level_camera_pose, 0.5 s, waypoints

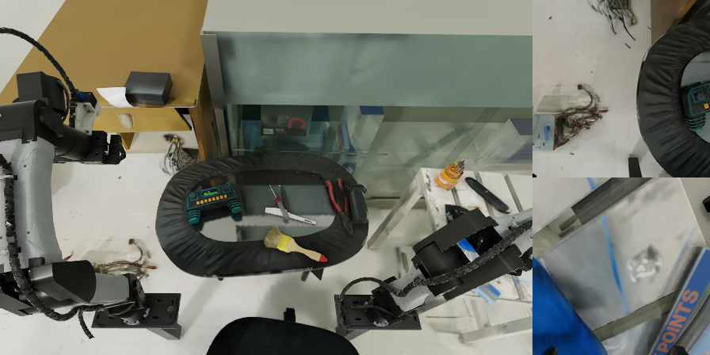R 533 688 247, 2 100 0, -60 1 -80, 64. L -365 560 435, 1 89 46, 100 0 -1, 93. Camera 872, 1 83 56, 100 -1 0
R633672312502600500440501420064 L409640359501589546600500499093

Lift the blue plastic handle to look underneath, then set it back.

R647667321502600501483501402066
